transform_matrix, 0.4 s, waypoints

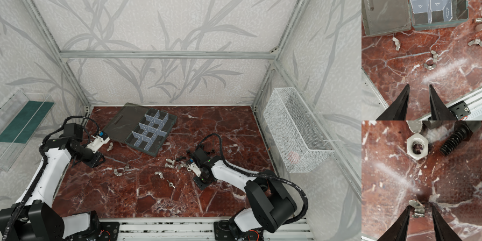R 205 -168 14, 11 8 -99, 61 -79 1, 39. L 266 307 151, 31 -19 -93, -50 -86 0, 34. Camera -118 -62 888, 64 0 -77, 0 -100 0
right matrix: 0.783 0.613 0.107 0.205 0.609 -0.790 0.075 -0.168 0.130 0.006 -0.991 0.014; gripper: 0.039
left matrix: 0.804 -0.505 0.314 0.266 -0.469 -0.863 -0.185 0.307 0.365 0.002 -0.931 0.151; gripper: 0.034

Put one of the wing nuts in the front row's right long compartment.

right matrix: 0.780 0.616 0.109 0.205 0.612 -0.788 0.073 -0.168 0.130 0.010 -0.991 0.014; gripper: 0.000
left matrix: 0.806 -0.504 0.310 0.266 -0.469 -0.864 -0.185 0.307 0.361 0.004 -0.933 0.151
